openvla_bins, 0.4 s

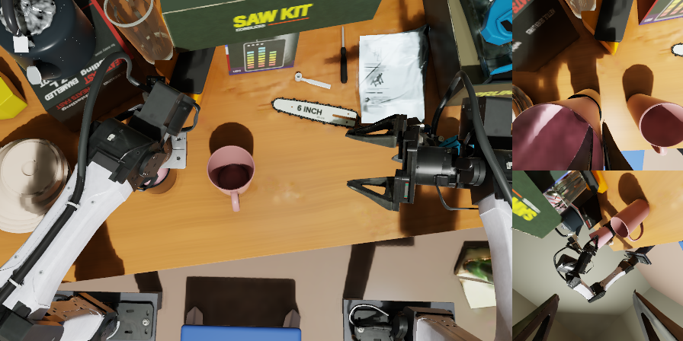R 153 -16 687, -93 -8 36, 16 79 59, 91. L -170 -45 804, -8 -12 99, 100 2 8, 10. Camera 954, 0 -22 -98

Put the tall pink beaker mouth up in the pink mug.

128 128 128 128 128 128 255 133 122 86 134 127 130 0
